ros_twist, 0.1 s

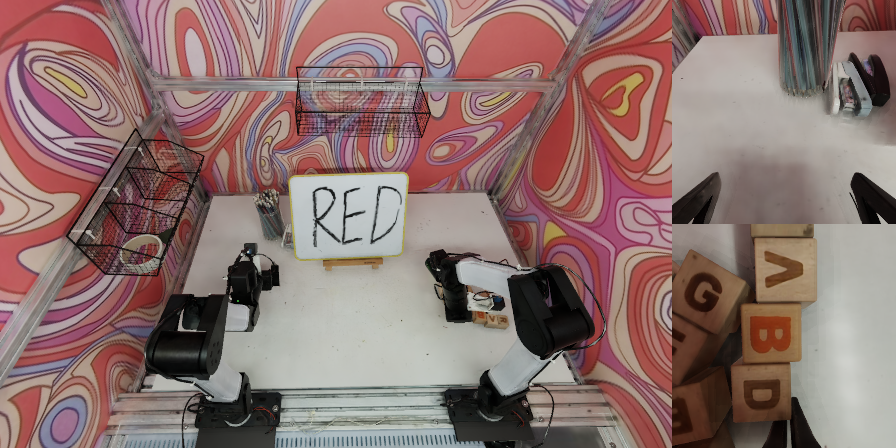R 223 -295 16, -10 -35 -93, -98 17 5, 5. L 380 306 64, 89 7 -46, 5 -100 -5, 94. Camera -133 72 882, 64 -1 -77, -2 -100 0

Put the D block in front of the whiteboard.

right_twist: {linear: {x: -0.002, y: 0.000, z: 0.005}, angular: {x: 0.00, y: 0.00, z: 0.00}}
right_gripper: {position: 0.004}
left_twist: {linear: {x: 0.000, y: 0.000, z: 0.000}, angular: {x: 0.00, y: 0.00, z: 0.00}}
left_gripper: {position: 0.094}
